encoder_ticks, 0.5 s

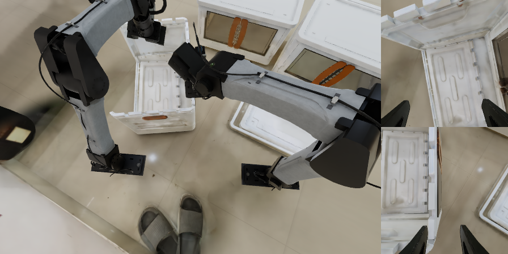R joints 54 100 81 -49 21 42, 285 -7 344, 50 8 -86, 15 -99 -1, 42. L joints -14 125 115 -58 -17 -7, 508 219 338, 43 19 -88, -2 -98 -21, 92. Camera -18 -13 821, 30 5 -95, 8 -100 -3
2666,3185,2973,1489,2287,2523,42,1884,3469,3359,1389,1859,1966,92

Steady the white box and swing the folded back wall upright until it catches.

2706,3204,2964,1510,2322,2559,42,1863,3504,3396,1400,1835,1944,92
